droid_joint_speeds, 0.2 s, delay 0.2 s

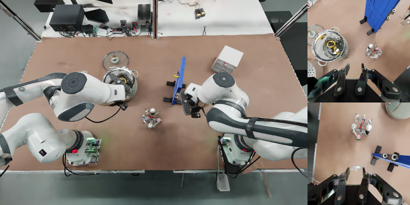R joints 40 -30 23 -159 19 135 -51, 165 -189 214, -2 10 -100, 98 18 0, 44. L joints -46 -42 -19 -160 -10 133 -14, 185 199 290, 18 -16 -97, -66 -75 -1, 43. Camera -51 22 935, 35 1 -94, 0 -100 -1

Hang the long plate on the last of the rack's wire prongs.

[-0.09, 0.50, 0.12, 0.36, -0.27, 0.14, 0.04, 0.96, 0.00, 0.00, 0.00, 0.00, 0.00, 0.00, 0.00, 0.49]
